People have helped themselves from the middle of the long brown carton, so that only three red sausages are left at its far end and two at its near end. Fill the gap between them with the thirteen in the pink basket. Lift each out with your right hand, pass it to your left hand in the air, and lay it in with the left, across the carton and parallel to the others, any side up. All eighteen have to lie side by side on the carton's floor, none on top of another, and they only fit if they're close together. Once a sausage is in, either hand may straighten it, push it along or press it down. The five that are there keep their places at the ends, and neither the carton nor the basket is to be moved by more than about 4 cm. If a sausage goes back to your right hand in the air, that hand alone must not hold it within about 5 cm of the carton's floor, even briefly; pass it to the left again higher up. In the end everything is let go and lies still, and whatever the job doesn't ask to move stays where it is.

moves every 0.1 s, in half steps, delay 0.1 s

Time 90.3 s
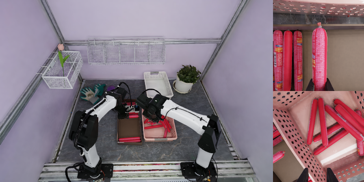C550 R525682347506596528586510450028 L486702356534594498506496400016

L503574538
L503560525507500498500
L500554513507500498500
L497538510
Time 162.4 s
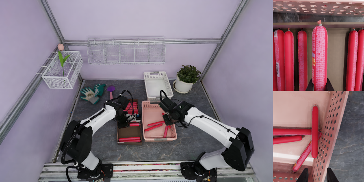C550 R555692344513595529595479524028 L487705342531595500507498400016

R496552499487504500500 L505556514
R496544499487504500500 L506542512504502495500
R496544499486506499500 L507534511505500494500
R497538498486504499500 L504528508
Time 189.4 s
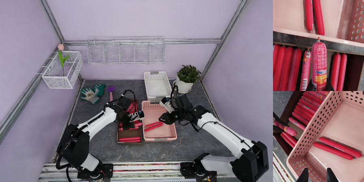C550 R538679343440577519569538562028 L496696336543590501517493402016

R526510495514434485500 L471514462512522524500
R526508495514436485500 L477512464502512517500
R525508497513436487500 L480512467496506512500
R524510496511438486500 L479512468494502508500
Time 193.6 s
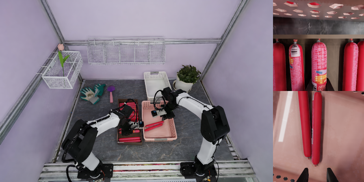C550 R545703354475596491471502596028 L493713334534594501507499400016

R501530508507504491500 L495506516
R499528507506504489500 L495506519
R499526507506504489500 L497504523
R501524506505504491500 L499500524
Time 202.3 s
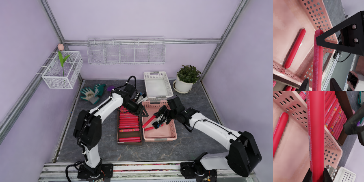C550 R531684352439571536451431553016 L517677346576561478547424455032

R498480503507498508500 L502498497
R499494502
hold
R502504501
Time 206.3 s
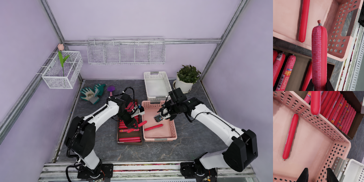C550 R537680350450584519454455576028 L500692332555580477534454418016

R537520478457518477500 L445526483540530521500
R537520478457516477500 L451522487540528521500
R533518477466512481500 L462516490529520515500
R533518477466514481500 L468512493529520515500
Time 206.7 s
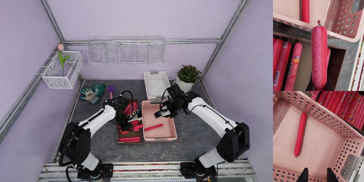C550 R540681350457590508456471585028 L493694330546588485525471408016

R534516476466514481500 L471514492529522515500
R528512481469512484500 L475512490525518514500
R529514485468512483500 L474510488526520515500
R531514483465514480500 L475510490531520516500
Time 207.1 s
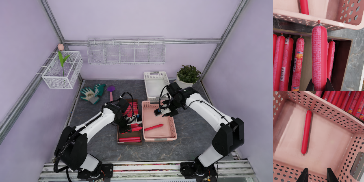C550 R542682350461592501460482590028 L491696329540591492517484403016

R527512488466512481500 L477510484529518515500
R523512490469510484500 L478508483525516514500
R521510486475508486500 L482506491517508511500
R519508482481506488500 L484508495511504509500
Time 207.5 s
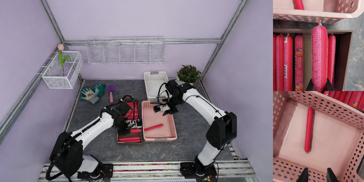C550 R543682352465593492464494593028 L490696327535594499507497400016

R517506478485504491500 L484508498506500505500
R518506481487502490500 L486506495
R516506482489502491500 L486504495
R515506484491502493500 L486504495
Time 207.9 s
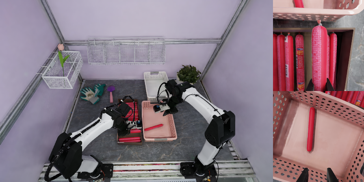C550 R544682352466594491464496593028 L490697327534594500507498400016

R514508485491502493500 L489502494
R510506490494500495500 L494502498
R505504494
hold
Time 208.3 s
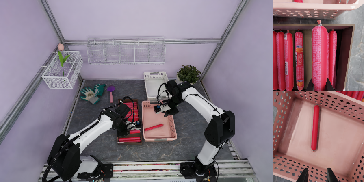C550 R545683350469594487465501594028 L488697327534594502507499400016

hold
hold
hold
R495514509501502498506 L503508510
R494530518504502495506 L506516522
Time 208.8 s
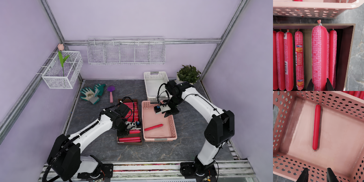C550 R545683350469594487465502594030 L488697327533594502507499400016

R488558516505504491500 L505534532
R485582509507508488500 L505550539
R486578502504508488500 L503544535
R481580498507506488500 L503548522
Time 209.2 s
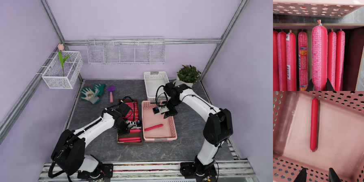C550 R545694350475596488468504595033 L489704331532595501507499400016

R477578500511508489500 L503554512
R481574495510508490500 L502550507
R479578494509506492500 L500544503
R480580497511506496500 L500534503
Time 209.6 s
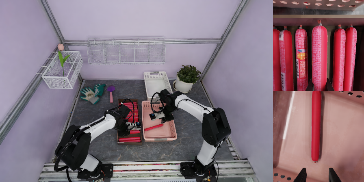C550 R543703348480597490470504595033 L488710331532595501507499400016

R481570498508504499500 L502526501
R485560493506502499500 L500518500
R485546496508502503500 L500510500
R491534493506502502500 L501508506
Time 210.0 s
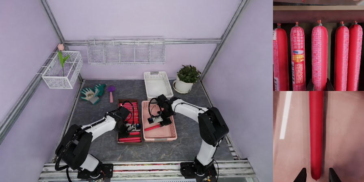C550 R542713347481598492472503596033 L488713331533594502507500400016

R495522491 L499506512
R492510497 L499506517
R492506497 L501504521
R495506494 L505500519
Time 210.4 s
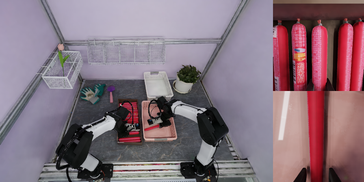C550 R542715346481598493473502596033 L487714331532595501507499400016

R495506494 L508496519
R495504494 L507496513
R495502494 L507496511
R497500498502498501477 L507498511498502499514
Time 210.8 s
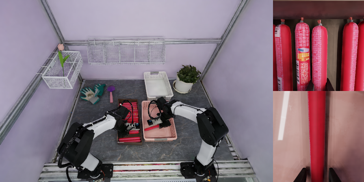C550 R542716346481598493473502596033 L487714332532595502507500400016

R498500496502498501477 L507498511498502499507
R499500494500498500487 L505498506
R501500493498498499494
R501492493497498500494 L501494498
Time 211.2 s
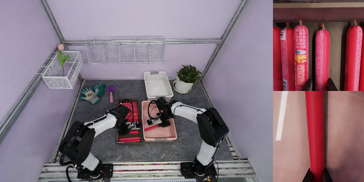C550 R541716346481598495473499596016 L487714334533595502506500400023

R501482493499498502494 L501488498
R502454491506494505504 L500476497
R503424492514490508500 L496466495
R501400498523486516500 L495466491
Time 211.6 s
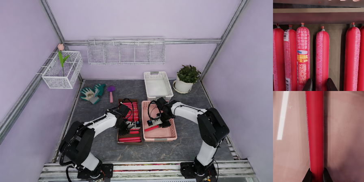C550 R542710345479598497471497596016 L488711335533595501506499400023

R499390504529482518500 L493468487
R500418503523484513500 L494478485
R498424503523482513500 L501476493494496498500
R495420506525480514500 L512472501489492494500
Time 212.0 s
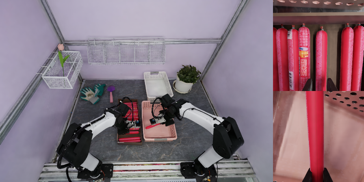C550 R542699344473596506466485593016 L487708334532595501506498400023

R494430508520482513500 L514474505491492493500
R485432516528482517500 L523466503480482490500
R474438523530480521500 L531462496469474488500
R460440535536478523500 L544442496459468484509
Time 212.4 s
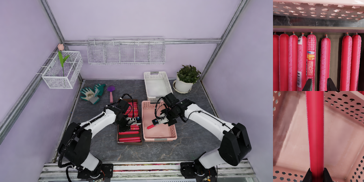C550 R542690344468594514459473587016 L492701338539592498513492401024

R446442544540476526500 L551432494456466481509
R452456539531480522500 L534452483461472488506
R457464535528482522500 L534454483465476490500
R464464533527482521500 L537452488463476492500
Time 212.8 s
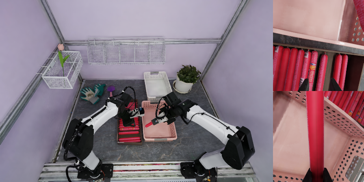C550 R537687347461589521455461580016 L498693340546588492523479405032

R463462532531482522500 L548438500465476490500
R467460530528486519500 L537452498471480492500
R468456528530486521500 L537452491468482493500
R468456525528484522500 L540452488465482493500
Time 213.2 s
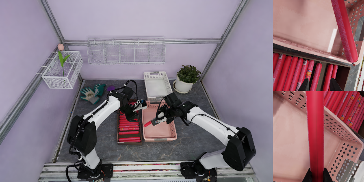C550 R535686349454585527452452573016 L505682344553584487532466412032

R468458525531482522500 L551438497465478490500
R472460523527486521500 L539454490472484493500
R469454527533484523500 L540464488466480491500
R465450529536480525500 L543474488460476489500
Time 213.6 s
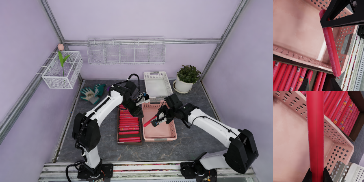C550 R533686350448580530451443566016 L511674347559579484538455419032

R469452527533482523500 L539484490465480490500
R469450527531484522500 L541490496464476487500
R473452528528488519500 L540492501463476486500
R479454524525490517500 L538494504470478487500
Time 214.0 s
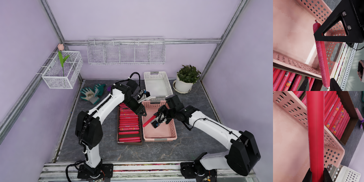C550 R530684351442575533450436558016 L516673347566572479544441433032

R486464517521492516500 L530502503473480486500
R493472512517494514500 L518506499477480487500
R497478510516496512500 L512512494477482487500
R499478512514498511500 L509514492479484488500
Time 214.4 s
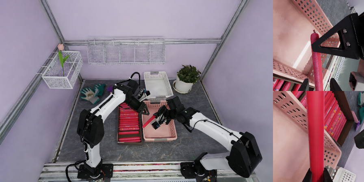C550 R530686349441573533450434556016 L518675347571567477547431445032

R495472516514498511500 L506500495487488490500
R492468519514498511500 L504496495490488490500
R491464521514498511500 L503494490493490489500
R491466521514498511500 L499498484490490490500
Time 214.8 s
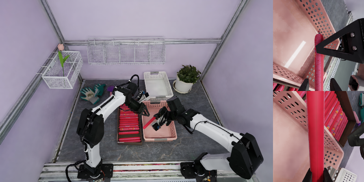C550 R531686349441573534450433555016 L519678347573564476548427451032

R492466519514498511500 L500492487495492491500
R492466519514498511500 L501486493499494492500
R492470517511498509500 L504482495502498494500
R495480514508498506500 L502482494502498494500
